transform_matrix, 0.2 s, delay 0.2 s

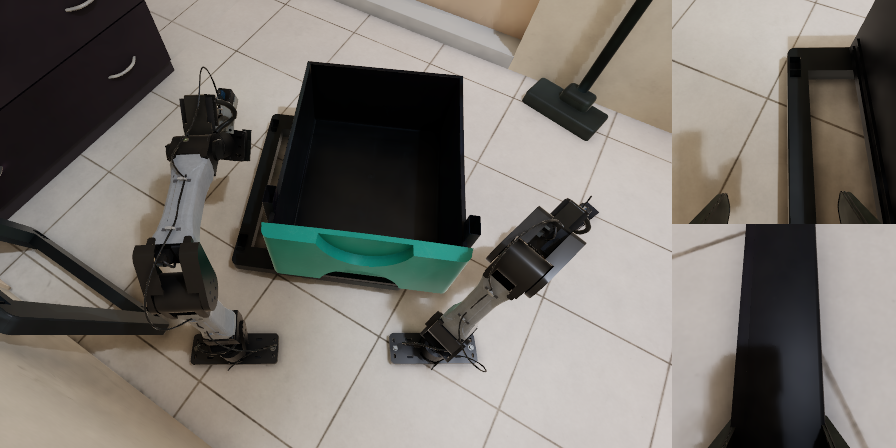R 279 -571 18, 36 -52 -78, -82 -57 1, 43. L 434 230 233, 68 -10 -72, -14 -99 0, 64. Camera -179 -5 994, 46 0 -89, 0 -100 0
right matrix: 0.447 -0.821 0.356 0.279 -0.634 -0.571 -0.521 -0.571 0.631 0.007 -0.776 0.018; gripper: 0.043
left matrix: 0.715 -0.142 0.684 0.434 -0.104 -0.990 -0.097 0.230 0.691 -0.002 -0.723 0.233; gripper: 0.064

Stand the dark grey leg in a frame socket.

right matrix: 0.454 -0.812 0.368 0.279 -0.627 -0.584 -0.515 -0.567 0.633 0.003 -0.774 0.098; gripper: 0.000
left matrix: 0.734 -0.213 0.645 0.429 0.019 -0.943 -0.333 0.201 0.679 0.256 -0.688 0.264; gripper: 0.065
